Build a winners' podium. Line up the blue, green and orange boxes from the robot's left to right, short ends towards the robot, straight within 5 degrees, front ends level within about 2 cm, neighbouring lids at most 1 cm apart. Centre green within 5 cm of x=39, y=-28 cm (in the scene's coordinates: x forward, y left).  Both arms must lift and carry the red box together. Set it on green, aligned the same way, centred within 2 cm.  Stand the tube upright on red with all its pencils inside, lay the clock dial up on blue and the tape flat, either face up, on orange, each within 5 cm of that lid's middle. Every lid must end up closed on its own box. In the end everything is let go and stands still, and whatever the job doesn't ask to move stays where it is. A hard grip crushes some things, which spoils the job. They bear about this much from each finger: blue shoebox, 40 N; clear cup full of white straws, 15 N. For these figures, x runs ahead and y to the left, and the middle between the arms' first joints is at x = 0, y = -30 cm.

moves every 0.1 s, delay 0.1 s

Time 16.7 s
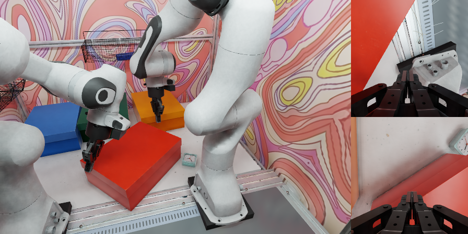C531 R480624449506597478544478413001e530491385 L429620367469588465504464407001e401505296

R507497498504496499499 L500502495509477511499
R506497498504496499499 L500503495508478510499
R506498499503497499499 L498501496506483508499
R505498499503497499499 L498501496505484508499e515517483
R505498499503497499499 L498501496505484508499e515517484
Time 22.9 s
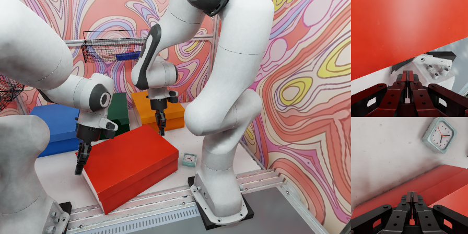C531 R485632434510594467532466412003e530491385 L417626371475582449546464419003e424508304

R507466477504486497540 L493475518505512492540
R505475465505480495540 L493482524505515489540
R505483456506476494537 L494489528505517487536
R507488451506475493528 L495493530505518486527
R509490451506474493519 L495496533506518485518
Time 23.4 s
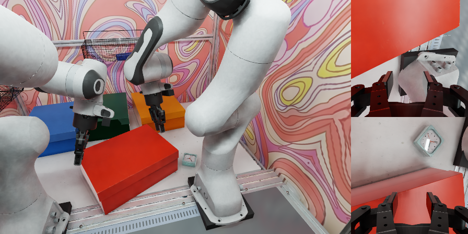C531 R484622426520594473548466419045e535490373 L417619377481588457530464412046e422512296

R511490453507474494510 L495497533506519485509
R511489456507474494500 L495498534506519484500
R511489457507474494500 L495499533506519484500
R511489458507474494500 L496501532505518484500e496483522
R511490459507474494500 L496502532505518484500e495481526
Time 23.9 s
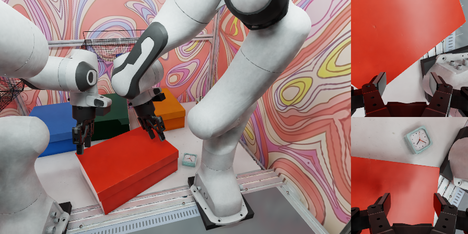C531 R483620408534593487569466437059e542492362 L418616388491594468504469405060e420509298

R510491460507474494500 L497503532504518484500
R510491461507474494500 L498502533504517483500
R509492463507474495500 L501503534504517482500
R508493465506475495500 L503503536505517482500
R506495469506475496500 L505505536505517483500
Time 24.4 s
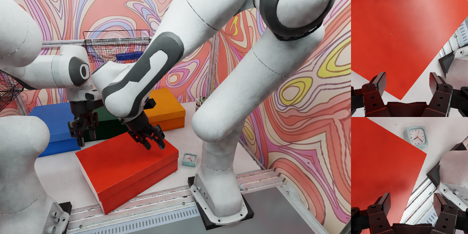C531 R483618392543590507584463461059e551495356 L417615398503597476478477405060e417505304

R503497473505475496500 L506506536505516484500
R500500479504474497500 L508509536505516485500
R498501484503474497500 L510511536505515485500
R494504488503474498500 L511513536505515486500
R491507490502473498500 L512514536506515486500
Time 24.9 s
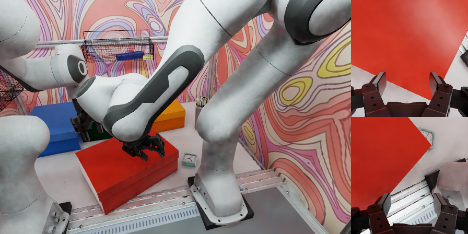C531 R482618381541588525591461489059e555496355 L421616408515597481457489411060e413498315

R489509490502473498500 L512515537506515487500
R489511490502473498500 L512516537506515487500
R488512490502473498500 L512516537506515487500
R488512489501473498500 L512516538506515487500
R489512489501474498500 L512516538506515487500
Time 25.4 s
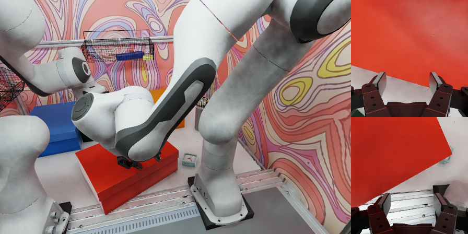C531 R478622376531586540589459520059e554495356 L426620419525596485440503420060e407493329

R490511490501476498500 L511516536506513488500
R493509494501481499500 L508514530505510490500
R495507496501484499500 L505513527504509491500
R496506498501486499500 L504512524504508492500
R497506499501488499500 L502511523504507493500
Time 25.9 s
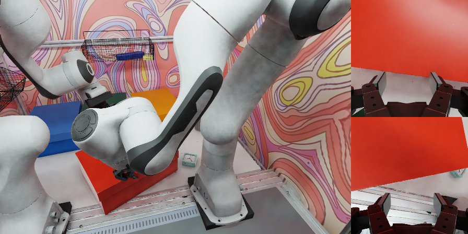C531 R474625371520586547580457543059e552494357 L430623427534593486430514430060e402491343

R498506500502489500500 L502510521504506494500
R498506501502490500500 L501509520504505495500
R499506501501491500500 L500509519504505495500
R499506501501491500500 L500509518504505495500
R500505502501492500500 L499509518504505495500
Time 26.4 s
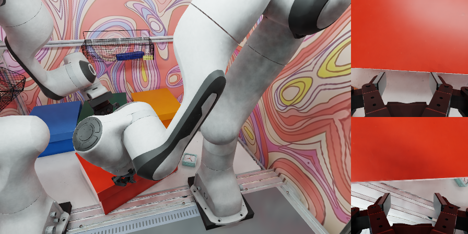C531 R472626369515585550573456553059e550494358 L433624431538592486426520435060e400491349

R501504503501494500500 L497508515503503496500
R502503505501497500500 L496507513502502497500
R503502506 L495507511502501498500
R503502506 L495506510
R503502506 L495506510
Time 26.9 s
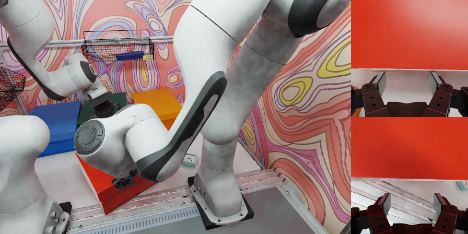C531 R471627369513585551570456556059e550494358 L434625433540591485425523438060e398491352

R502501505 L495506510
R501500504 L495505508
R500499503 L497504505
R499499502 L499502503
R499498501
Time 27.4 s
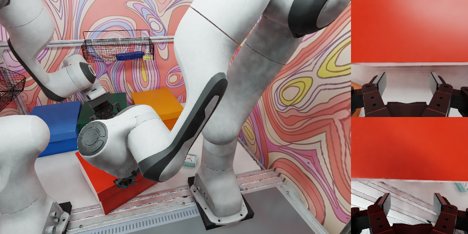C531 R472628370512585551569456557059e550494358 L432626435540590487425524438060e397492355

R499498501
R499498501
R499498501
hold
hold
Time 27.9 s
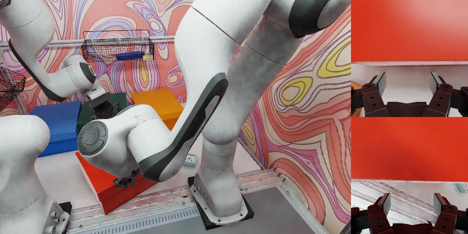C531 R472627370512585552570456557059e550494358 L432626435541590487425525438060e397492356

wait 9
L500500498
L500500498
L500501498
L499501498
R500512502 L500512496
R499523504501499500500 L501522494
R497535505 L503533494
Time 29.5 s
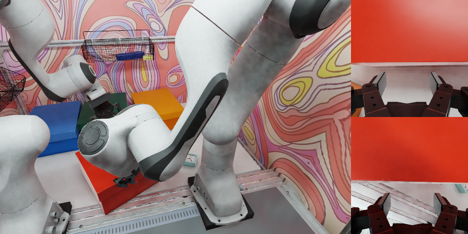C531 R472628371511584552570456557059e549494358 L432627435540591487425525439060e397492356

R497544503 L505541495
R498549499497501498500 L507546497
R498551495495502498500 L507548499
R497548491493503498500 L508545499
R494543488492504498500 L510542497499501497500
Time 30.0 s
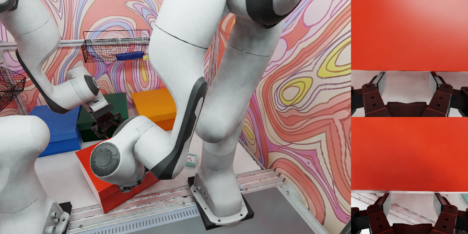C531 R471640377507581559568453556059e531493362 L432639432538592489425524438060e395494364

R491530489492505498500 L514532493498502497500
R488518493494505498500 L516522490497503497500
R485506501498504499500 L518515486496504497500
R482498507501502501500 L518511483495504497500
R480493514504501502500 L521511476493504496500
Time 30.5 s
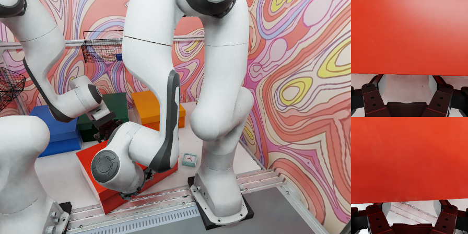C531 R471649376510584554569455557059e511494379 L433646430539591487425524438060e392497373

R476490520505501503500 L525512469492505496500
R474486525507501504500 L528511463490505495500
R471481530508501504500 L531510458488506495500
R474465527507502504500 L530494459488505495500
R476449525506502504500 L530479460488505495500
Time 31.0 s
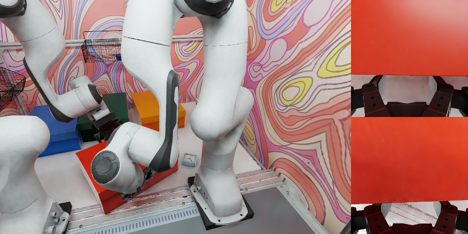C531 R471649376511584554568454558059e512494378 L434646430539591487424524439060e392496372

R476434525506501506500 L528463462489505496500
R472439530509498509500 L523467465490504497500
R472433532510495512500 L519461468490503498500
R474430531509495511500 L518458467490502498500
R477426529507496508500 L520452465489502497500
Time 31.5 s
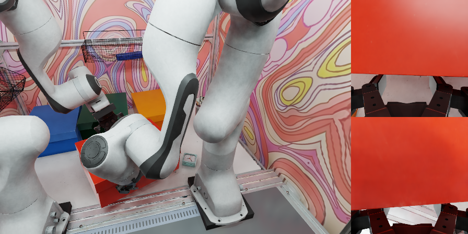C531 R471638374515584552569454555059e532492363 L436635430540590486423525441060e396493360

R478438528506496507500 L521465464488502497500
R479438527505497507500 L523462464488502497500
R481436527505497506500 L524460464487501497500
R483441526504497505500 L525463464487502496500
R482445526504498505500 L526468464487502496500
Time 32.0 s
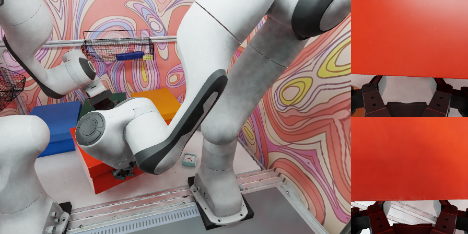C531 R470622375511584553570455556059e554495358 L435619431540591488423526441060e402491344

R482458525504498505500 L526481463486502497500
R482468524504498504500 L526491462486502497500
R483476524504498503500 L526499461485503497500
R484480524504498503500 L526502461484503496500
R484481524503498503500 L526503461484503496500
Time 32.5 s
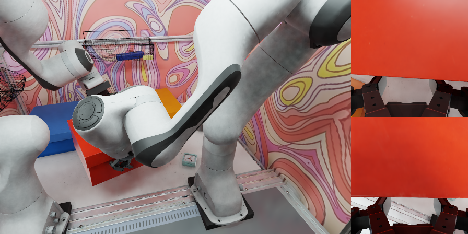C531 R469614375510584554570456556059e563497357 L435612432540591490424527442060e405492337

R484481524503498503500 L527503461484503496500
R484482524504498503500 L527503461485503496500
R484482524504498503500 L527503462485503496500
R484482524504498503500 L527503462485503496500
R480481529503497503500 L521503467485501496500
R477481534503496503500 L515503471485500496500
R470480546503493503500 L504503481485497496500
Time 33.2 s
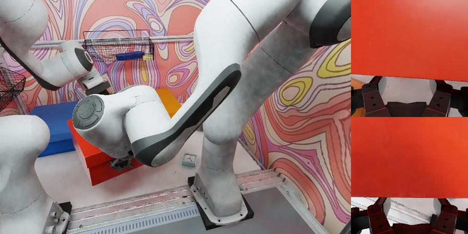C531 R469614375510584554570456556059e563497358 L434612432540591490424527441060e405492337

R463480556503490503500 L495503490485495496500
R463482556504490504500 L496503491485495496500
R463483560504489504500 L496504495485495495500
R462484561503489504500 L496506497485494495500
R464484557503490504500 L501507495485495495500
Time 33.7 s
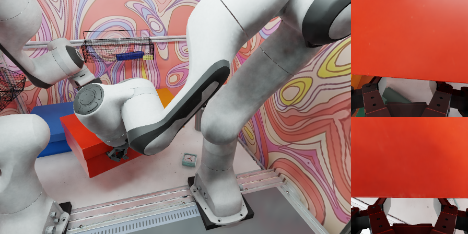C531 R463612385505584554564456563059e561497357 L423611438541591494430527434060e403491340

R462483559503489504500 L500508498485494495500
R460483560502488504500 L500509500486494495500
R461483555502489505500 L504509497486495495500
R460482556502488505500 L504510499486494494500
R458481557502487505500 L504510500486493494500
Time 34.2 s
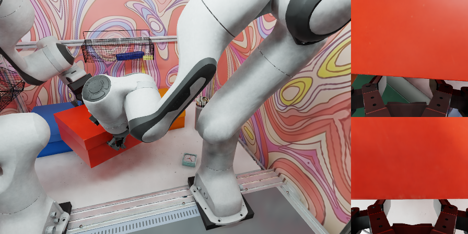C531 R457612400499584554556456570059e556496357 L411610447542591499438527426060e398491347

R458479553501488505500 L507510498487494494500
R456478555501487505500 L507510500487494494500
R454478557501487506500 L507510503487493494500
R454477553501487506500 L510510501487494494500
R452477554501486506500 L510510503488493494500
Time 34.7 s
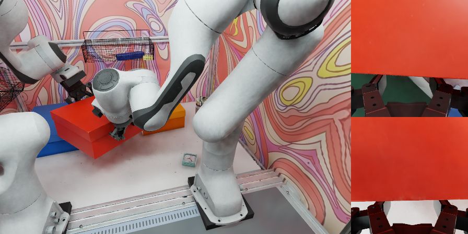C531 R452613414492584554547455576059e550494358 L400610455542590504449527419060e394491353

R450476556501486506500 L510511505488493494500
R449474552501486506500e466491529 L511511504489494494500
R447474554501486506500e464491534 L511510506489493494500
R445475556501485506500 L510510508489492494500
R448475545501488507500 L517510502490495494500
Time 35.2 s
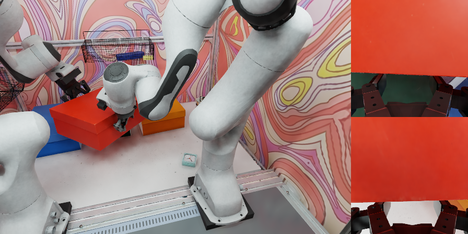C531 R448613429486584553536455582059e542492363 L391610463543590508460527413060e389492358

R449476540500489507500 L520510501490496494500
R447476543500487507500 L520510503490495494500
R444475550501484507500 L516509508490492494500
R446475543501486508500 L520509505491495494500
R446477539501488508500 L523509504491496494500
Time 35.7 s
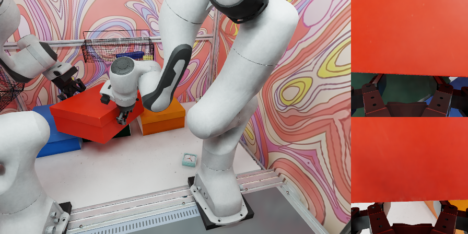C531 R445613441480584551527455585059e535491370 L385610468542590513470527409060e386493362

R445479541500487508500 L523510506491495494500
R442478548501484508500 L520509510491492494500
R444478541500486508500 L523509507491494494500
R445479536500487508500 L525509506492495494500
R443480539500485508500 L525509508492494494500
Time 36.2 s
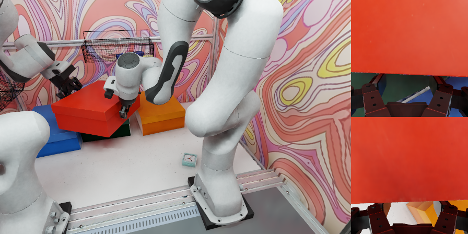C531 R442613453476584548518455587059e530490379 L380609474540590517479527406060e383494364

R441479545501482509500 L522509512492492494500
R442479538501484509500 L526508510492494494500
R444481532500486509500 L529508509492496493500
R442483535500485509500 L528509511493494494500
R439482541501482510500 L526509515493492494500
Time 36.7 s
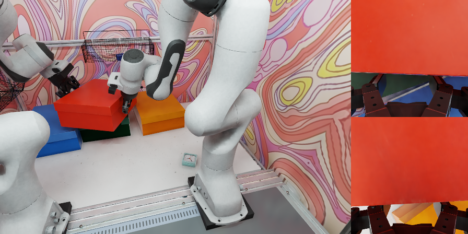C531 R440613464471584545509455589059e526491389 L376609478539590521490527404060e381495366

R439482539501483510500 L527508515493492494500
R439484543501482510500 L527507518494492494500
R438485545501482510500 L528507521494491494500
R439484539501483510500 L529508519494492494500
R439485541501482511500 L529507522495491494500
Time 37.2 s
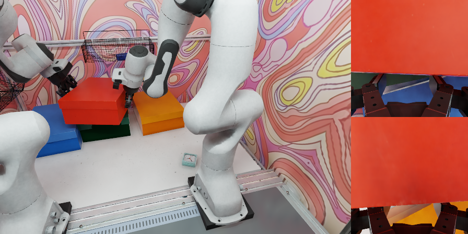C531 R437613479466585541496455589059e524494399 L372609483536590526504526404060e379496369

R439485541501481511500 L530507523495490495500
R439484536501482511500 L531507523495492495500
R440485532500483511500 L532506523496492495500
R441485526499485511500 L532505523496494495500
R441485521499486511500 L533505521496495495500
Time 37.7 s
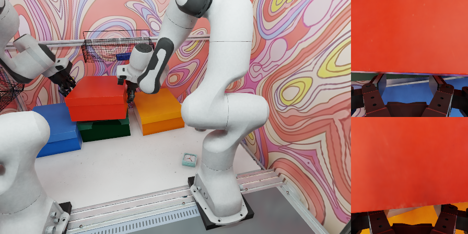C531 R435613494461585537483454587059e526498413 L370609488532590530518526405060e378497371

R442484516499487511500 L533505521497496495500
R444484512499488511500 L534505520497497495500
R445483506498489510500 L535505518497499496500
R447483503498490510500 L535505518497499496500
R447482501499490510500 L535505518497500496500
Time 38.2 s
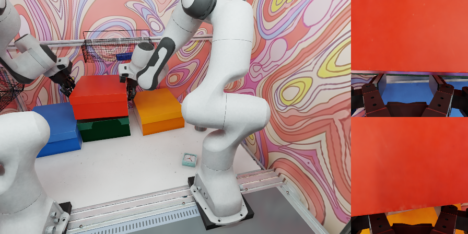C531 R433614502459585533477455586059e531503423 L368609491530590533526525407060e378497372

R448481501499490511500 L536504518497500495500
R448482500499490511500 L536505519498500495500
R449482499499491511500 L536505518498500496500
R450482496499492510500 L536505518498501496500
R451482493498493510500 L537505517498502496500
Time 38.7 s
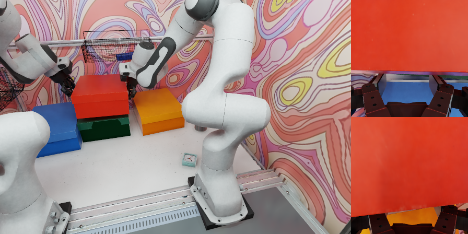C531 R432615506457585531473455585059e533506428 L368609492528590534530525408060e378497372

R451481491498493510500 L537505516497503496500
R451480489499493510500 L537505515497503496500
R451480489499494511500 L537505515498503495500
R452480489499494511500 L537505515498503495500
R452480489499494511500 L537505515498503495500
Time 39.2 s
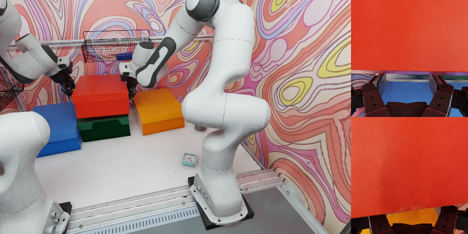C531 R431615506457585531473455585059e534507429 L368610492528590534531525408060e377497373

R452480489499494511500 L537505515498503495500
R451480487499494512500 L536506517498504495500
R450480486498494513500 L536508518498504495500
R448481487498495513500 L534513520498505495500
R447483488498496513500 L532517522498506495500
R445484489499497513500 L530520524498507495500
R443485490499497513500 L529521526498507495500
R444488490499498512500 L530522524498507495500
R446491490498498512500 L533522522498506495500
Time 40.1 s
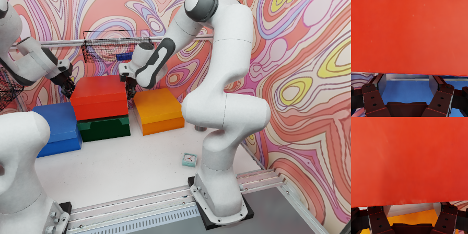C531 R430616506457585531473455585059e533507429 L366614494529590532529524407060e375499376

R449495489498498512500 L536522520498506495500
R451498488498497512500 L537522518498505496500
R451496488498497512500 L537518517499505496500
R452494488498497512500 L535515516499504496500
R464494492498498509500 L525512513499503496500
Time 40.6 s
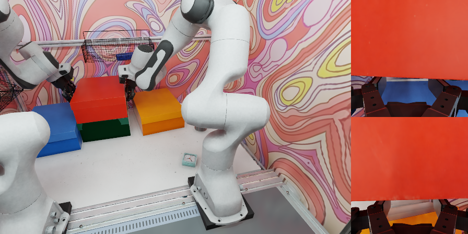C531 R429618507457585531474455586059e530508430 L365618495530590531527524407060e373502379

R475496495499499506500 L515511510499502497500
R487498499499500504500 L504510509500502498500
R499499503500502502500 L494509507500501499500
R509500500497505501460 L488507506500503502460
R519501497495508500460 L482505505500505504460
